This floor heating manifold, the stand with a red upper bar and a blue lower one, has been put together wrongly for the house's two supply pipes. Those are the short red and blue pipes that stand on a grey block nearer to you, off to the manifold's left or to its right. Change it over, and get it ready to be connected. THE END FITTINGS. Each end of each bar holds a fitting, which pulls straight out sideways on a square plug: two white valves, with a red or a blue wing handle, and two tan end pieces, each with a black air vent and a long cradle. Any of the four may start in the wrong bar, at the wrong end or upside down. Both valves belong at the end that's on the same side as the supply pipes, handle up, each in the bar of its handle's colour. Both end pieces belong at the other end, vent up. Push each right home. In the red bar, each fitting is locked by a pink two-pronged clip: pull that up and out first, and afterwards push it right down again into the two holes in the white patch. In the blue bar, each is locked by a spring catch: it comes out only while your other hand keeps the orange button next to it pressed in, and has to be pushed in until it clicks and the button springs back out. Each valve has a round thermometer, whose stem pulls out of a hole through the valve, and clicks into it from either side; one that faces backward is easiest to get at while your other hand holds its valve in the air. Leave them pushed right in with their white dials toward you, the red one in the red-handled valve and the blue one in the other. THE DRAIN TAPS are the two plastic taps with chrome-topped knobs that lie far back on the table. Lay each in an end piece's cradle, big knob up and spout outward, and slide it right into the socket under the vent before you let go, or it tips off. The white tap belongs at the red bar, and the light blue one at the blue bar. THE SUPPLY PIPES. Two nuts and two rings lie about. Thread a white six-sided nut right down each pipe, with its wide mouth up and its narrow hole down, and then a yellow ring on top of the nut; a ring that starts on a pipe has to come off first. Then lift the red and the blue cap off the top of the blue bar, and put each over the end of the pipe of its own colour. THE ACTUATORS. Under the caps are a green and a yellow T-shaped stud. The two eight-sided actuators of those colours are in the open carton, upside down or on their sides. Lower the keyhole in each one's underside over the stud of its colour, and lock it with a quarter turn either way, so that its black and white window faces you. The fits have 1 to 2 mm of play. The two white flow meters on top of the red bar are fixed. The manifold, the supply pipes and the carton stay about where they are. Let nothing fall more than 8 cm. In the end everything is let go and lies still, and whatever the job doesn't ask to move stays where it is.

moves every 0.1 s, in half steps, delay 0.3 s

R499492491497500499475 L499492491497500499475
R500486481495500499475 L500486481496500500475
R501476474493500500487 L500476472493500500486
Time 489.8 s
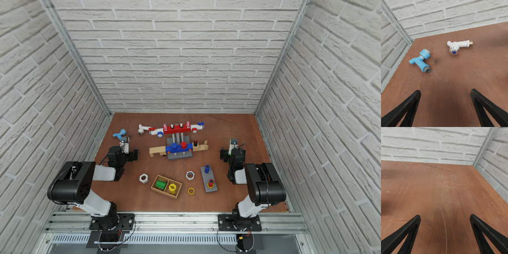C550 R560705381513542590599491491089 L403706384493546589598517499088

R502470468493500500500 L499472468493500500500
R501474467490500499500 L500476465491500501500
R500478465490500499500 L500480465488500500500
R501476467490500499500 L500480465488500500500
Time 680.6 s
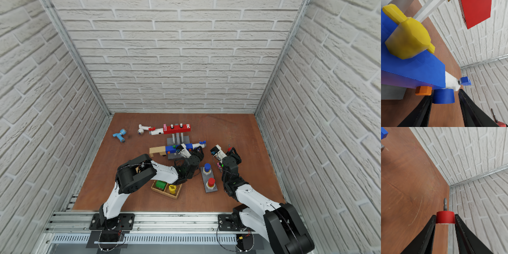C550 R554686366528525593551415508032 L510702378531526591552415507045

L479492461501494502500
L471486440
L468468431502494496500
L449436442506492513500
L436416459510490532500
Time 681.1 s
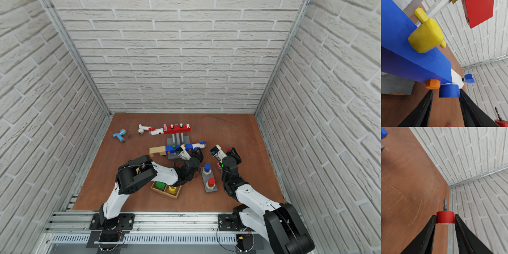C550 R554686366528525593551415508032 L509704373529527592555417508045

L414388489517490562500
L395376512522488587500
L379396543523486603500
L365422567522482613500
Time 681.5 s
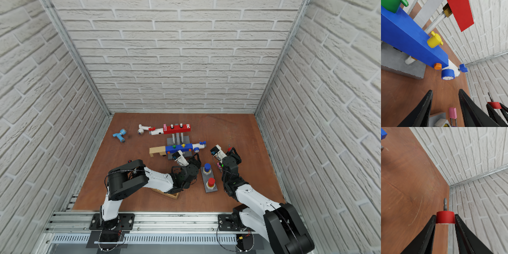C550 R554686366528525593551415508032 L503695365525527593563423506045

L360442582517482609500
L365444582514482604500
L378442569509488588500
L394436560507492573500
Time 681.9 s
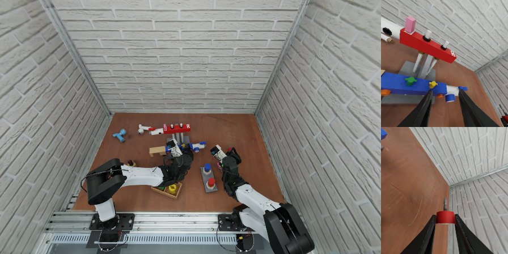C550 R554686366528525593551415508032 L485680374505523597591459505045

L419442544505494544500
L442450532505494520500
L470464516506500506500
L489470505504502500500
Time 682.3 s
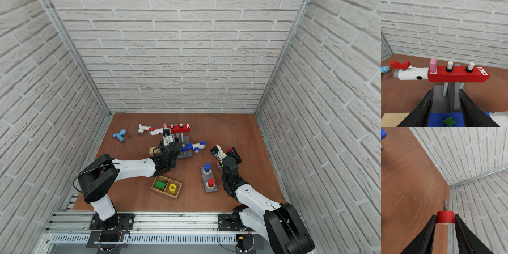C550 R554686366528525593551415508032 L467675386488520597599498513045

L496470500507504496500
L497470499506504494500
L497470499506504494500
L497472499505504492500
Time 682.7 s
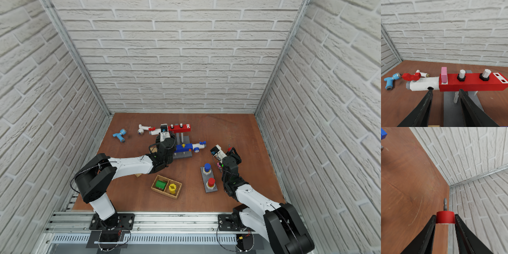C550 R554686366528525593551415508032 L464674388485520597599503514045

L495474499505502492500
L496484500504500495500
L497496499
L498504501
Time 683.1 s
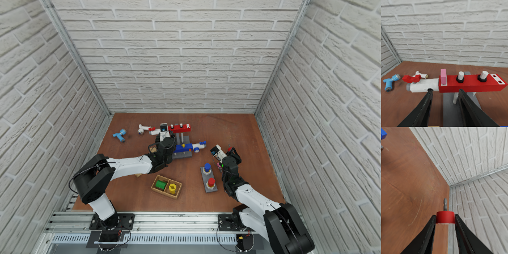C550 R554686366528525593551415508032 L464671388487518597599501513045

L500506500
L500504500
L500504500
hold
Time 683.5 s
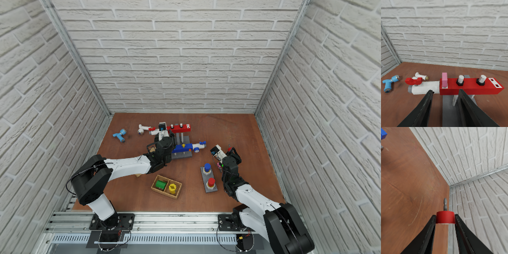C550 R554686366528525593551415508032 L464670388487517598599499513045

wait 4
L499506517498502501488
L496508533500502500488
L496510544500502500493
L505508551
L512502547
L513494544503506498500
